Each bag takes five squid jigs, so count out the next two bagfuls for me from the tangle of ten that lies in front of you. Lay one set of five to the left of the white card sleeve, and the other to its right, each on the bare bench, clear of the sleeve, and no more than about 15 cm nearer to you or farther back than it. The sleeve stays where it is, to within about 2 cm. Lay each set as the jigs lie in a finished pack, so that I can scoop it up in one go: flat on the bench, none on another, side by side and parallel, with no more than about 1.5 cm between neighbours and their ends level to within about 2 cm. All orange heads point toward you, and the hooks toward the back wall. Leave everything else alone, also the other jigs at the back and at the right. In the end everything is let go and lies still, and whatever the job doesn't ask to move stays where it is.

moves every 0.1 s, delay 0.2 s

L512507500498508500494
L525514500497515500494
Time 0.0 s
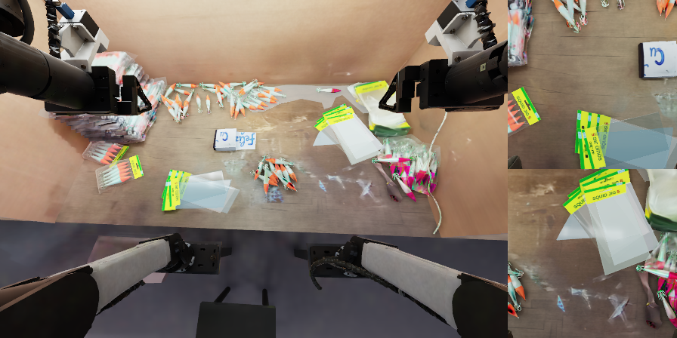C566 R566566308501589546600499500093 L429566312500588548600501499093

L547525499495529501490
L564531499494540501493
L573533499494547502489
L574533499495549502493
L574536501495549503490
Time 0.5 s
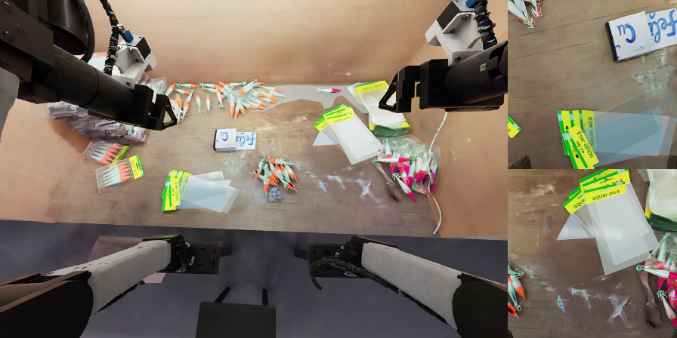C566 R566566308501589546600499500093 L447577311513592536593501464078

L574539501495549504493
L574538501496549504489
L574538501496549505493
L573538500497550505490
L574537500498550506493
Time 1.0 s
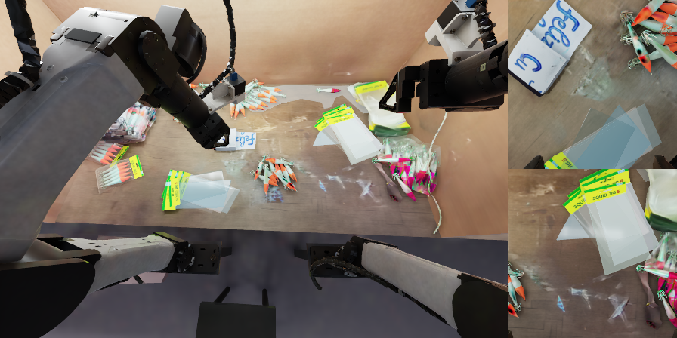C566 R566566308501589546600499500093 L477594310523596514553500415062

L568529502501547504490
L562524502502543504493
L545513502502533503493
L532505501502525503500
L515502500501515502500
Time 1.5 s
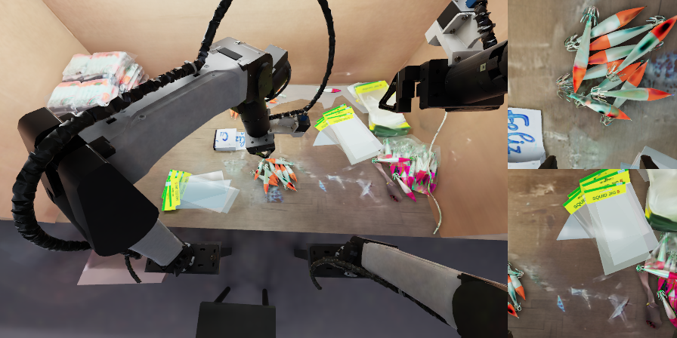C566 R566566308501589546600499500093 L504609310518598498497498400049

L504503498500509501500
L499504497499505502500
L498504496498503502500
L498504496498502502500
L498504495497502502500
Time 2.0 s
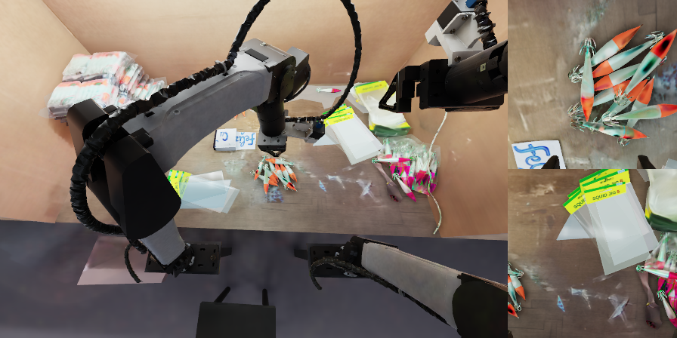C566 R566566308501589546600499500093 L508609311518598499486502401047

L498504495497502502500
L498504495497502502500
L499503496498501502500
L499502496
L500500497
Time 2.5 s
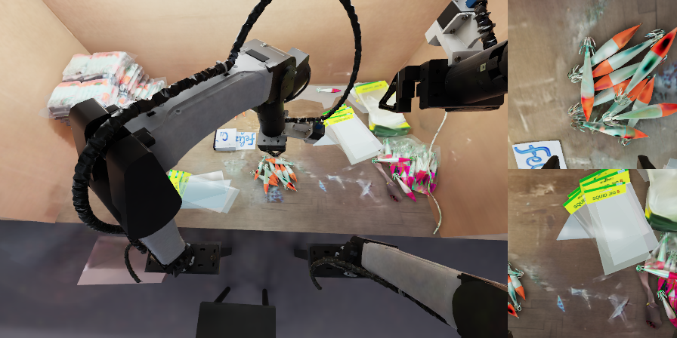C566 R566566308501589546600499500093 L508610311517599498485501401047

L500499498
hold
hold
hold
hold
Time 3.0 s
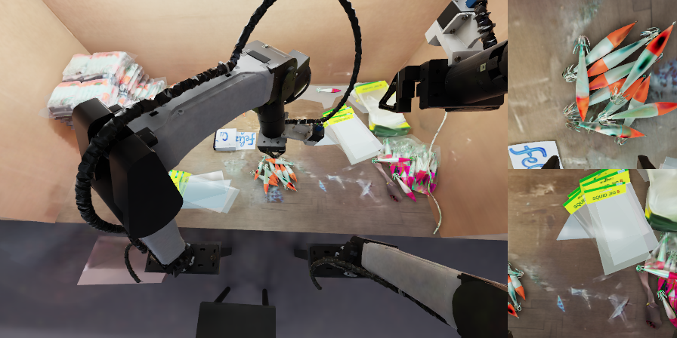C566 R566566308501589546600499500093 L508610310516599497484500401047

L500499497500493499500
L499499494500485498500
L497500487500471497500
L495495483502459496500
L496488483505451494500
L498486486506446493500
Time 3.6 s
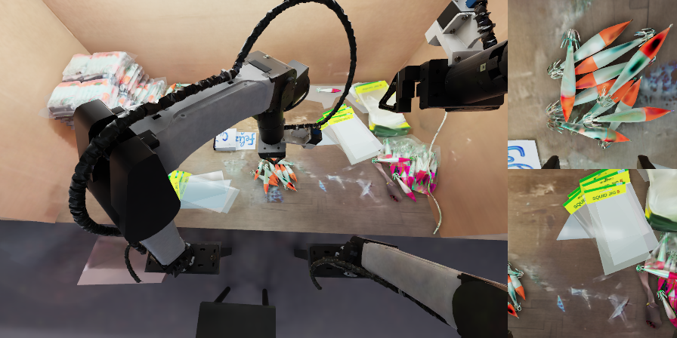C566 R566566308501589546600499500093 L505614305513599496503495400047

L498490488506444493500
L498494489506442494500
L497497488506442495500
L496497489507441495500
L494498489508441495500
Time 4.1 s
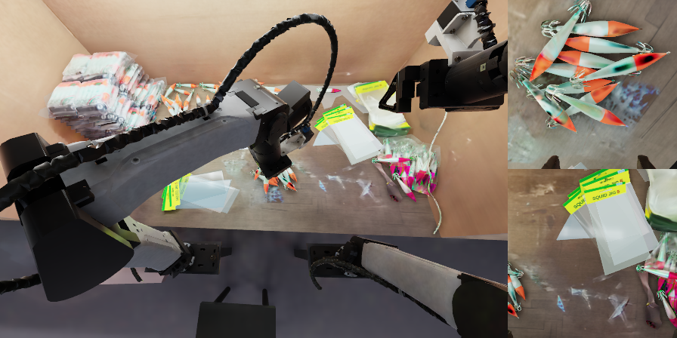C566 R566566308501589546600499500093 L504613295513599509560499420047

L493499490509440495500
L492499491509443495504
L492498493509447495500
L492496497508457496500
L492494499507465497500
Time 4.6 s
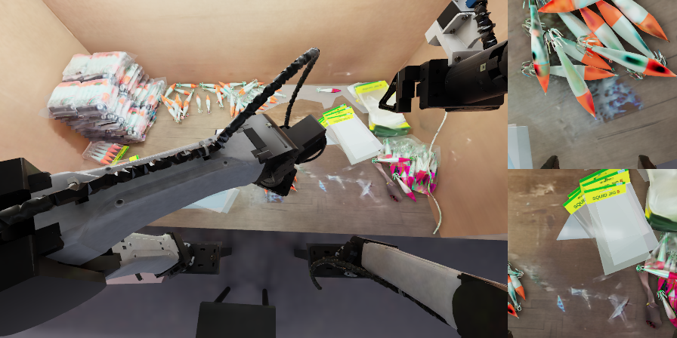C566 R566566308501589546600499500093 L502615287504598520595503470050

L491497502506477498500
L492500504505485498500
L493500504504491499500
L494499504504494499500
L495496505504496499500
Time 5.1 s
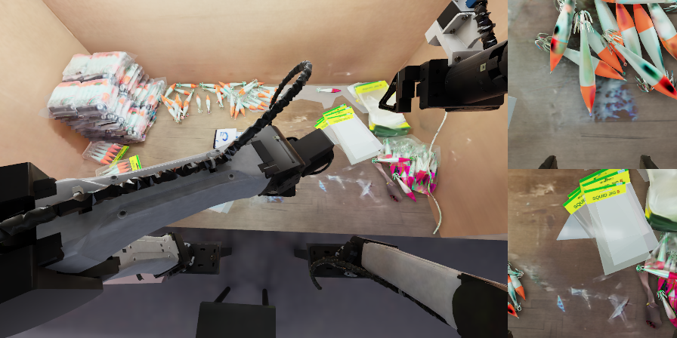C566 R566566308501589546600499500093 L501616286499597524600502496050

L495496504504497499500
L495496504504497499500
L495496504504497499500
L497496504503498499500
L499496504503498499500
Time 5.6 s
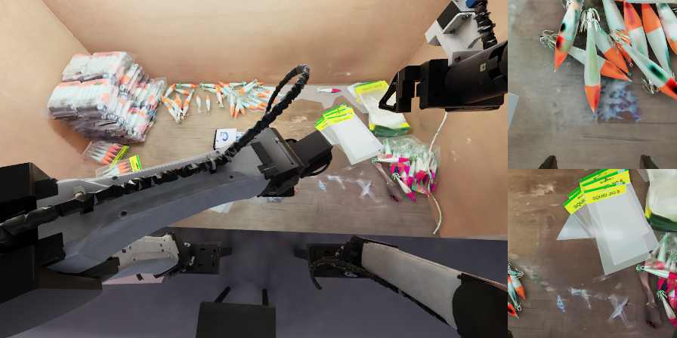C566 R566566308501589546600499500093 L501616286499597525600502499050

L499498503
hold
hold
hold
hold
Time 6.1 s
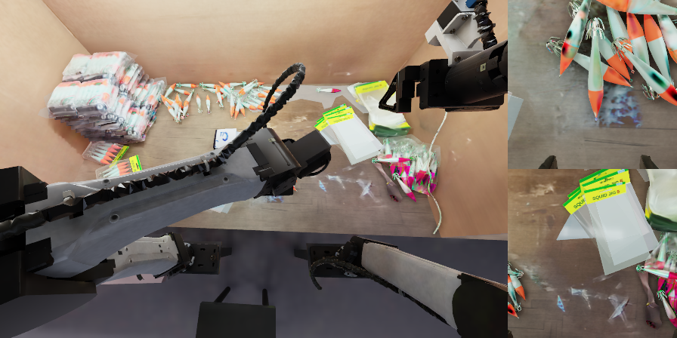C566 R566566308501589546600499500093 L500615287499596527600501500050

L499507501500500500483
L498514502501500500483
L497521504503500500490
L499523506504500499500
L501521509504499498500
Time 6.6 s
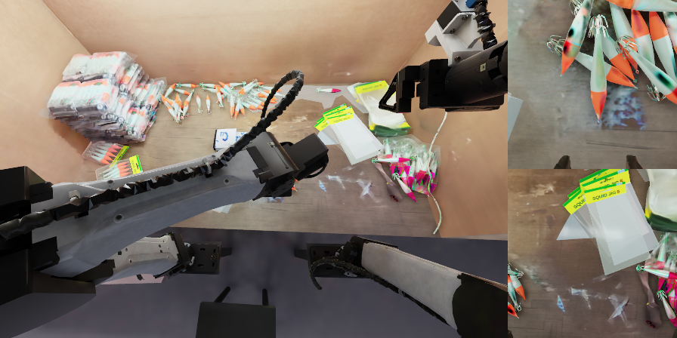C566 R566566308501589546600499500093 L499619287498596528600502500034

L504519511504500498500
L505518512503500498500
L504520512
L503521510
L502521509
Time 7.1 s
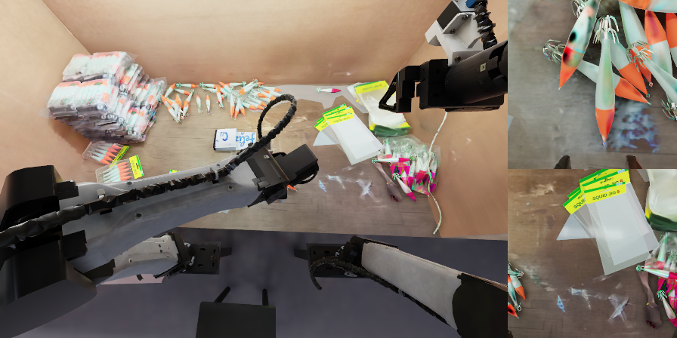C566 R566566308501589546600499500093 L498626289500595531600500502034

L502519508
L502517507
L501517506
L501517506
L500517506
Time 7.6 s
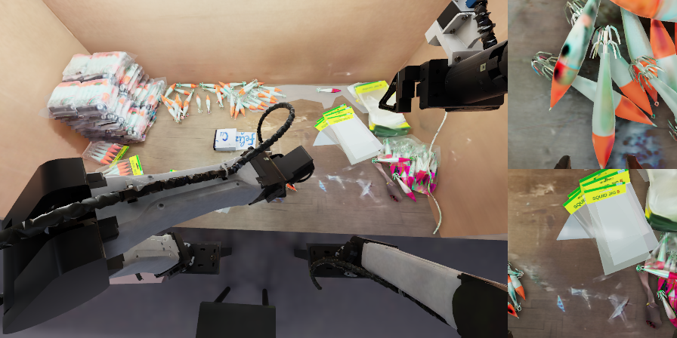C566 R566566308501589546600499500093 L499631291500595532600499502034

L500517505
L500517505
L500517505
L500513504
L500510502
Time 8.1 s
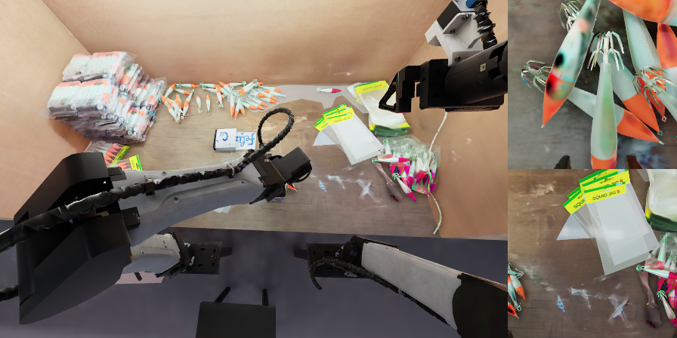C566 R566566308501589546600499500093 L499635293500595532600499502034

L500508501
L500508500
L499508500498501502500
L498508500498501502500
L498507500
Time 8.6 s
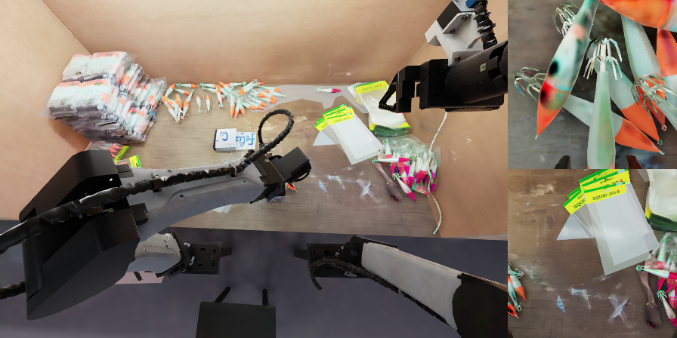C566 R566566308501589546600499500093 L499636293500595533600499502034

L499504500
hold
hold
hold
L501500499499500500475
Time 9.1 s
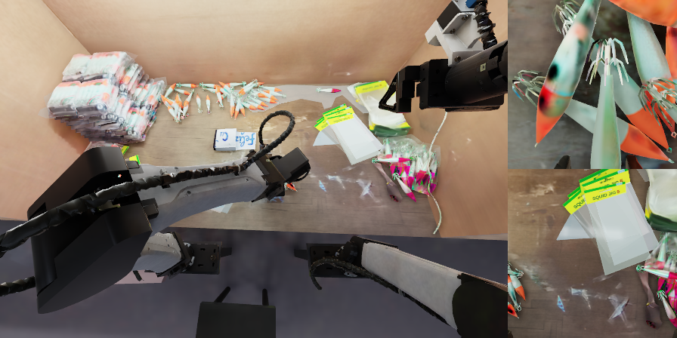C566 R566566308501589546600499500093 L499638294499595532600501501034

L501500499499500500475
L501500499500500500487
L500499499500500500494
L501499499500500500494
L501499499500500500494
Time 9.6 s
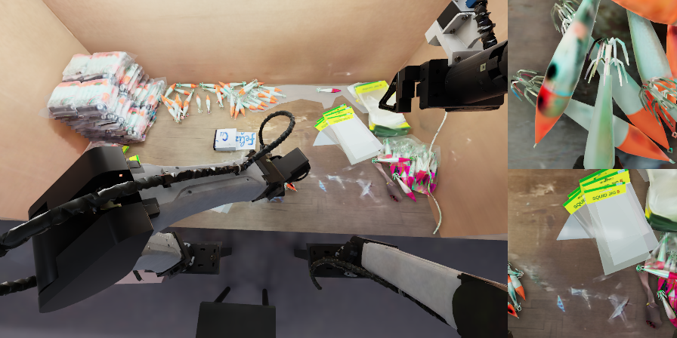C566 R566566308501589546600499500093 L499638293499595531600501501015

R489510497497495500494 L501488499
R479521495495490500494 L500477499
R459539489490481499490 L501463501
R446549485488474497493 L503451502
R439554483488469496489 L490459506
R440555484489469495492 L474474509
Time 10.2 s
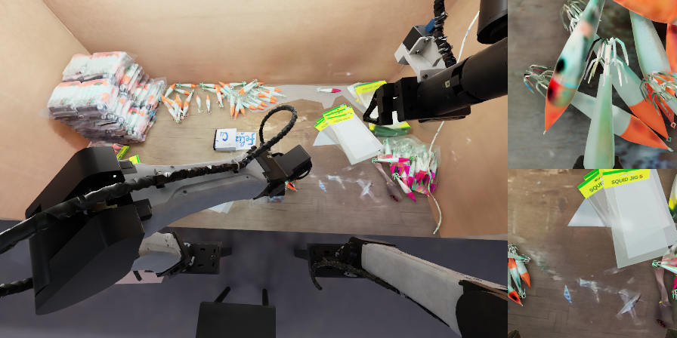C566 R555578305493593535599501517082 L499632293498595530600502501015

R441555486490469493490 L446488517499501501490
R441555488490470492493 L429496522498503502490
R446553491491472491490 L423496526498505501490
R452551492492475491493 L426494527499508499490
R466535494495482493490 L431494529500510498490
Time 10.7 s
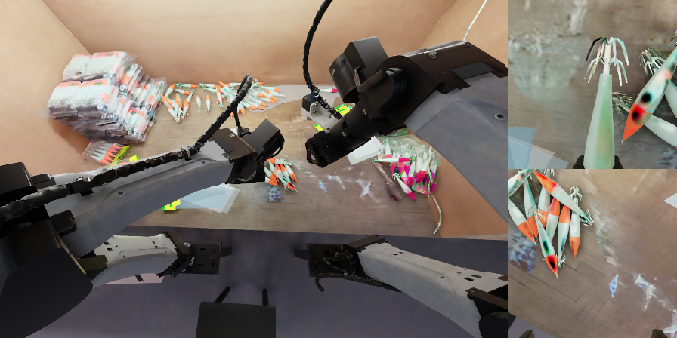C566 R528601298490599513581501558065 L477627301496596528600502508015

R476521496497487495493 L433495530500512498490
R489511499499493497493 L434497530501513499490
R496509498499496498500 L435499532502514499490
R500507498499498498500 L435503535502514499490
R502506496498498498500 L434503540503513499490
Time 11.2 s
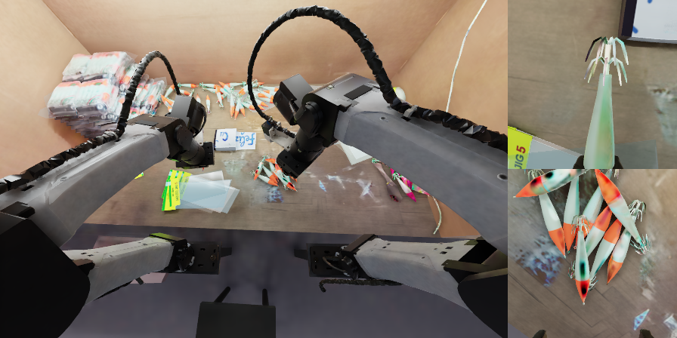C566 R518611297493599508570499571053 L444627311496597523600502508015

R502505495498498497500 L439501540504513499490
R502505495497498497500 L444500539505512499490
R502505494497498497500 L460496532506511499490
R502505494497499498500 L472494525506510500490
R502503495 L488495517505508500490
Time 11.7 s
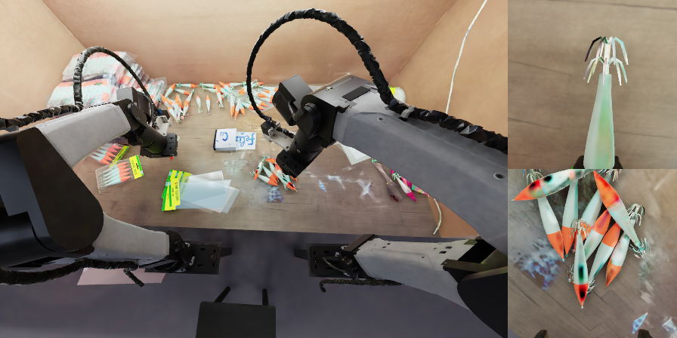C566 R518611297494599508570499571053 L417632322499598520600500503015

R502502496 L496498513505506500490
R501501497 L501499510504504499490
R501501497 L501498510504503499490
R501500498 L501497509504502499490
L500497508504502499490
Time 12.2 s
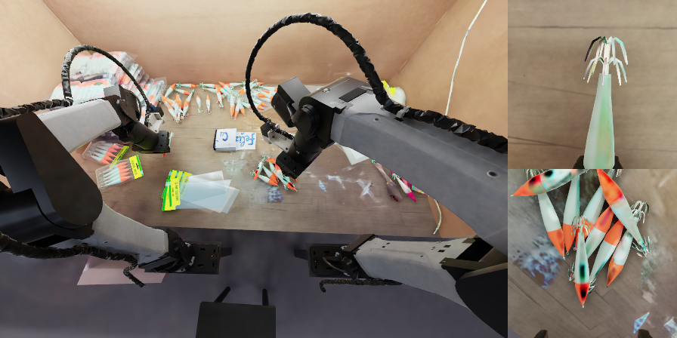C566 R518612297494600507570499572053 L414632324500598521600500497015

L500496508504501500490
L500497508504501500490
L500497507503501500490
L500497505
L500498503
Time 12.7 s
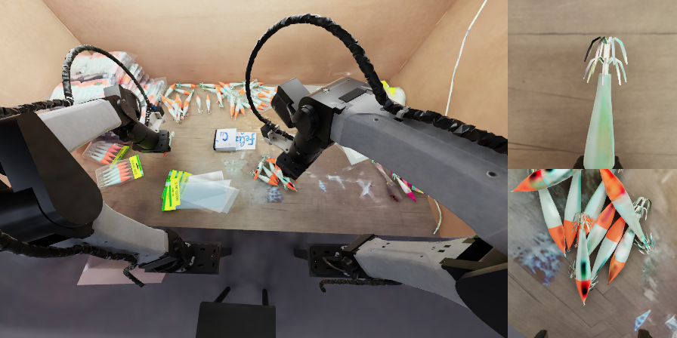C566 R518612296495600506569499572053 L415632326501597523600500496015

L500498503
L499498502
L500498502
hold
hold
hold
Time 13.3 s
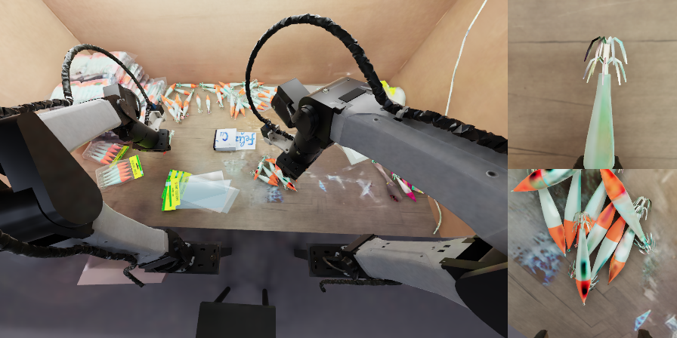C566 R518612296495600506569499572053 L415631326501597525600500495015

hold
hold
R498506500501500500484 L500503499500498500490
R496513499501500501484 L499505499500497500490
R493521499502500501491 L499508498500496500490
R491526499502501502500 L499511497499495500490
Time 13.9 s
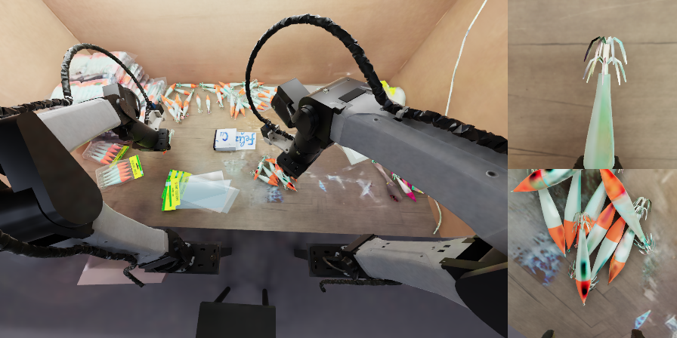C566 R518613296495600506569499572038 L414631327501597525600500496014

R490525502503502502500 L500514495498495499490
R491523504503502502500 L500516493498495499490
R492521506503502502500 L500516493498496500490
R493520506503502502500 L501515493498497500490
R494518506503502502500 L500513495498497500490
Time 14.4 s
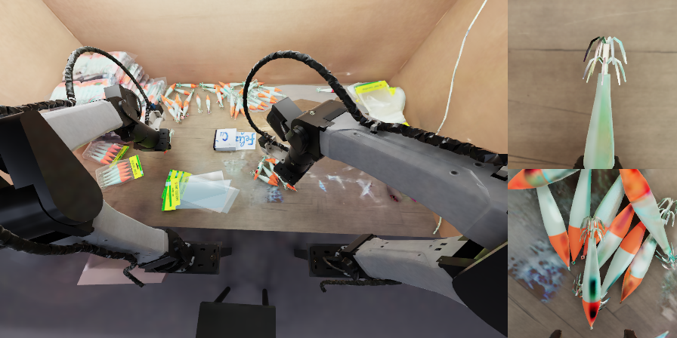C566 R516623295495600506569499573037 L414633327501597526600500499014

R494516505503501502500 L499513494498497500490
R495514505502501502500 L500514494498498500490
R495513504 L500514493498498500490
R496513503 L501514493497498500490
R497513502 L500514493498498500490
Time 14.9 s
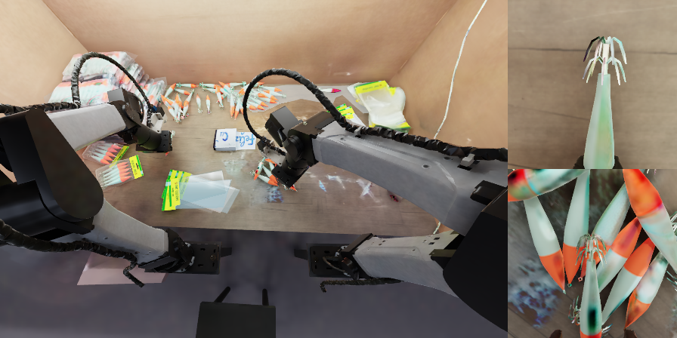C566 R515629296494600507569499572037 L414636328500596527600500499014

R497513502 L500514493
R497512502 L500514493498498500490
R497512502 L501512494498498500490
R497512502 L501510494
R497509501 L501508493497498500490
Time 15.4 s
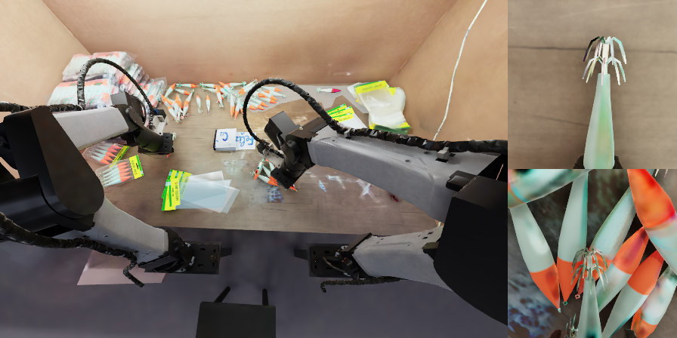C566 R515633296494600507569499572037 L414638328500596527600500500014

R497506501 L500508492497498500490
R497503501 L500508492497498500490
R498503500 L500507492497498500490
R498503499 L500506493
R499503499 L500505495
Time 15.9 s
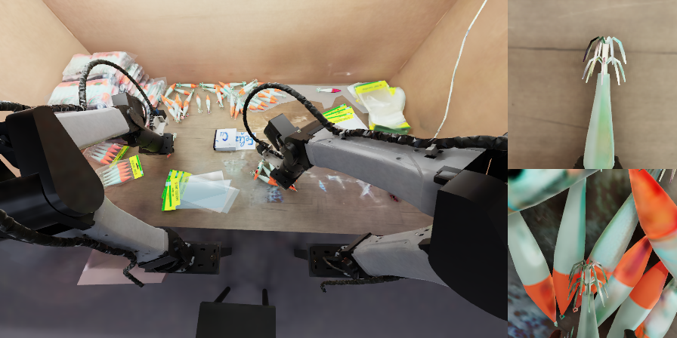C566 R515635297493599508569499572037 L414639327501597526600499500014

R499502498 L500503497
hold
hold
hold
L500500500500500500504
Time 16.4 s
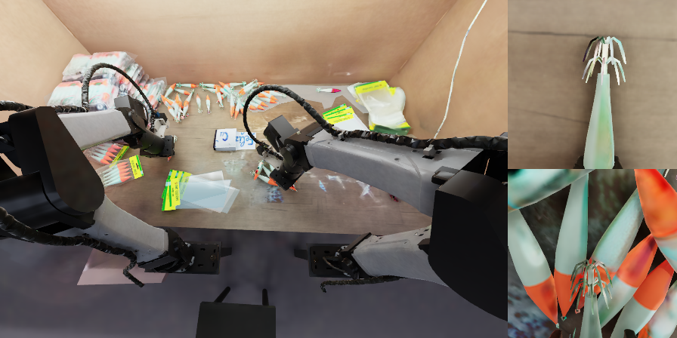C566 R515636296493600508570499572037 L414640326500597524600500502014

R500500500500500500472 L500499500500500500514
R500500500500500500472 L500499500500500500505
R500500500500500500486
R500500500500500500495 L500499500500500500495
R500500500500500499495
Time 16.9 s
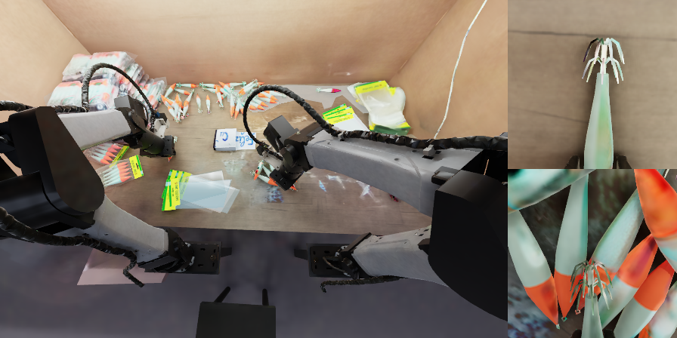C566 R515636296493599508570499572014 L414640326500597524600500502020

R500500500500500499495
hold
R500489501 L500496501
R500478502 L499492502
R500465502 L499484503
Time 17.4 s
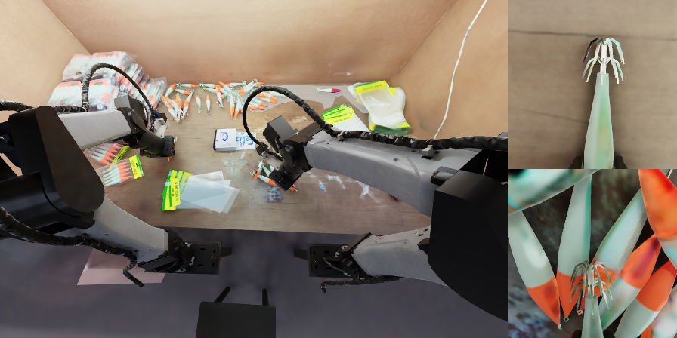C566 R514636296494600507570499572014 L414640326500597524600500502019

R499455504 L498475505
R506463515502507501490 L498466506
R514476525502514501490 L499460504
R527489546501526500490 L514450497503503501500
R535495563500536500490 L528442491503505501500
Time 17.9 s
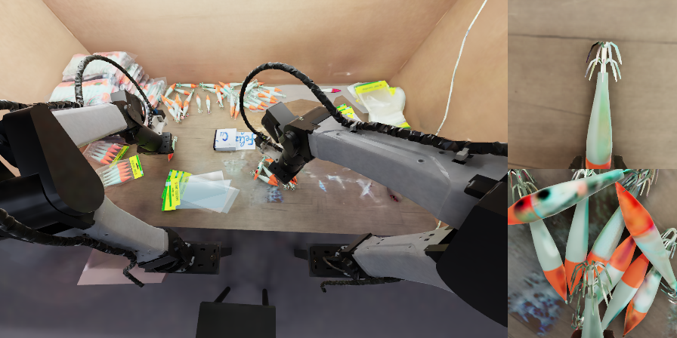C566 R514625300493599509573499569014 L414635326500597522600499502019

R537499576501541500490 L555440481502508500500
R537500579502543500490 L574442476501511500500
R534505572502540500490 L584459469500512499507
R532510565502538500490 L583473466499510499507
R525507547501530499490 L580488465499508500509
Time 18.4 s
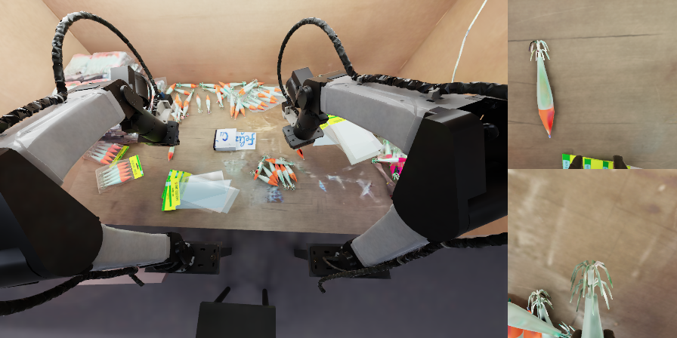C566 R528627328498599512597499525014 L436615322503596526599500487021

R520501534501523499490 L578497464498507500505
R512498519501514499490 L578502465499506500508
R508499510501509499490 L576503469500506500505
R506501504500505499490 L569502473502504500508
R507501503500503499490 L563502479502503500505
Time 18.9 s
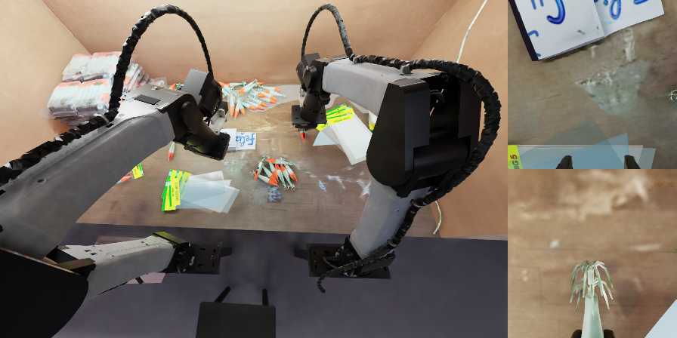C566 R533630341500599512600500498014 L472613307509597523594499466034

R506500503 L547500489502500500505
R506499503 L536496498504499499500
R506499504 L520495504505497498500
R506499504 L509498506504497498500
R506499503 L504498507504498499500
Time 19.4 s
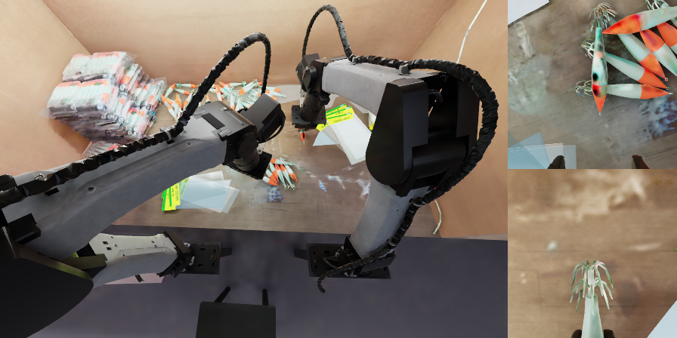C566 R534631341501599512600500497014 L491616299509597521592500460041

R504498503 L503498505503499499500
R502497503 L502498504
R500498502 L502499503
L502499503
L501499503
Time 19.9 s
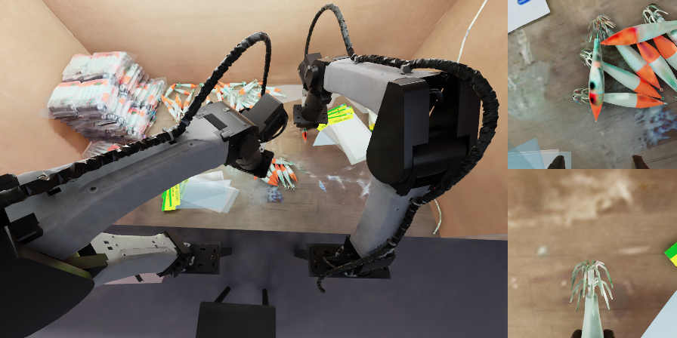C566 R535630342502599513600499496014 L492616300510597523592499462041

L501499502
hold
hold
hold
hold
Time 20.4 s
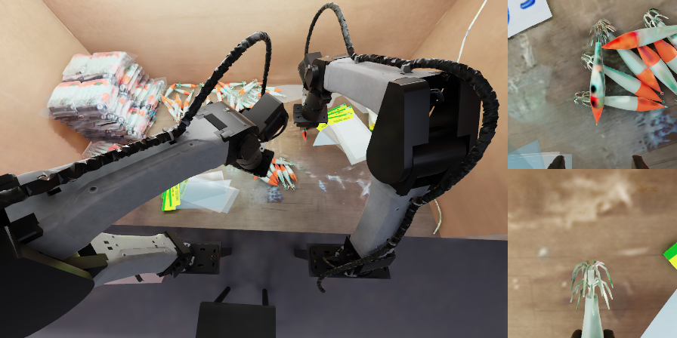C566 R535630342502599513600499496014 L492615301510596524592500462041

hold
R500503500 L500506502501500500492
R500505500 L499512504502501499492
R500508500 L499520506503501499495
R501510500 L498524507503502499500
R501511499 L500523510503502498500
R501512498 L502521512504502498500
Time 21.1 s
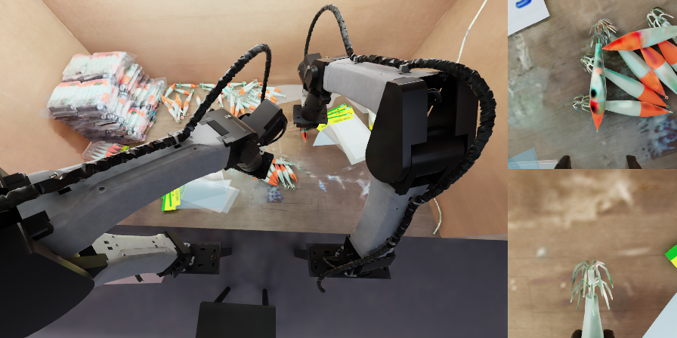C566 R535631342502599512600499496014 L492621301510596525592500462034

R501512498 L503519512503501498500
R501512499 L503517512502501498500
R501511499 L502515511
R501510498 L501514510
R501510498 L500513507
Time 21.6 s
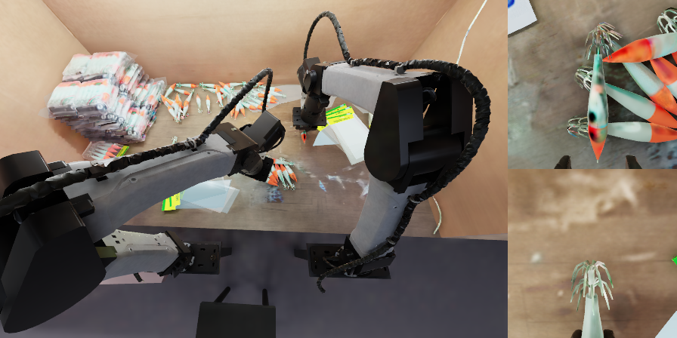C566 R535634342502599512600499496014 L493628304512595527592500461034

R501510498 L500513506
R501511498 L500512505
R501511498 L500513505
R501511498 L500513505
R501511498 L499513505
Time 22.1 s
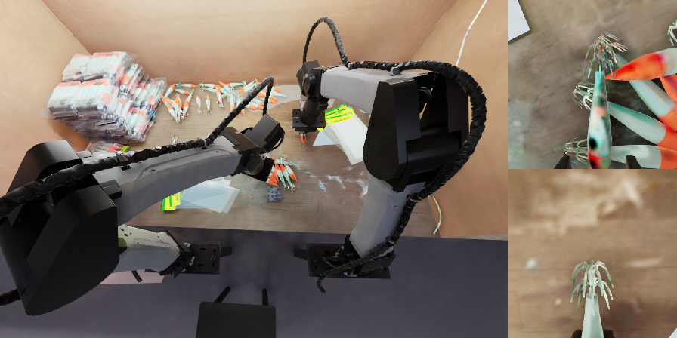C566 R535637342502599512600499496014 L494633306512595528592500461034

R501509498 L499513505
R501507498 L499512505
R501505498 L499509504
R501505497 L499506503
R501505497 L498503501
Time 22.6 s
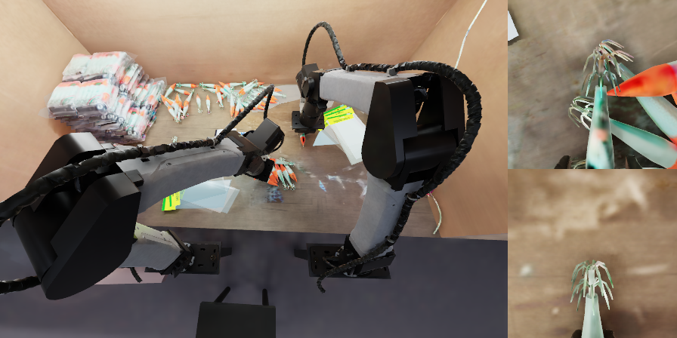C566 R535638342502599512600499496014 L494637307512595528592500461034

R501504498 L497503501
L497503500
L497503500
L497503499
L499502499
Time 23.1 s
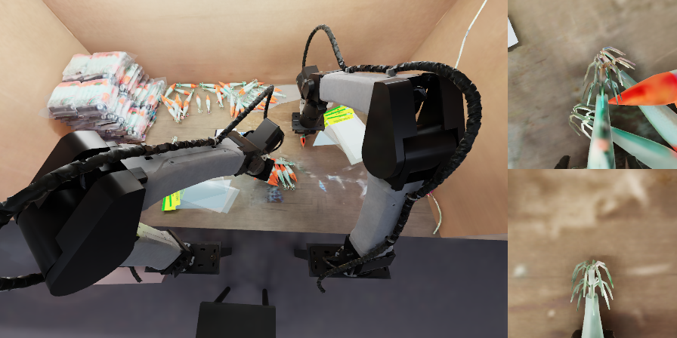C566 R536639342502599512600499495014 L494638308512595529592500461034

hold
hold
hold
R500500499500499500514 L500500500500500500475
R500500499500499500505 L500500500500500500475
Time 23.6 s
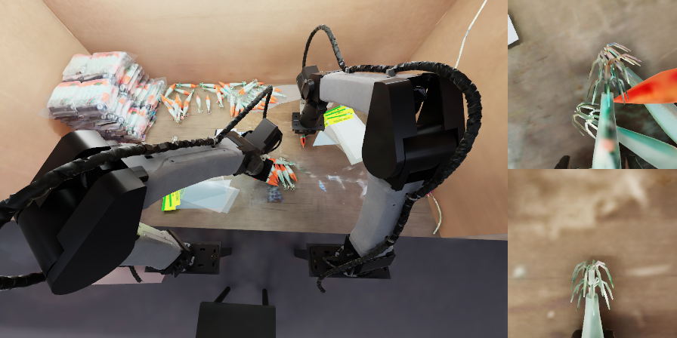C566 R536639342502599512600499495014 L494638308512595528592500460034

L500500500500500500487
R498500499 L500500500500500501495
R498500498 L500500500500500501495
R499500498 L500500500501500501495
L500500500501500500504
